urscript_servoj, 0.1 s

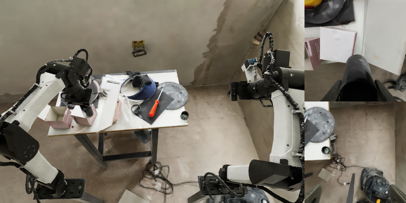R joints -12 78 99 -83 -7 -11, 282 -400 309, 48 1 -88, 1 -100 -1, 94. L joints -20 98 96 -80 -4 -14, 321 258 193, 15 2 -99, -10 -99 -3, 47. Camera -129 -31 863, 56 -2 -83, -2 -100 1
servoj([-0.2127, 1.3556, 1.7217, -1.4483, -0.1164, -0.1939]) # right
rq_move(0) # right
servoj([-0.3431, 1.7111, 1.6786, -1.4014, -0.0677, -0.2374]) # left
rq_move(129) # left

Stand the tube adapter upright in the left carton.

servoj([-0.2161, 1.6349, 1.6551, -1.3973, -0.0320, -0.1420]) # left
rq_move(159) # left
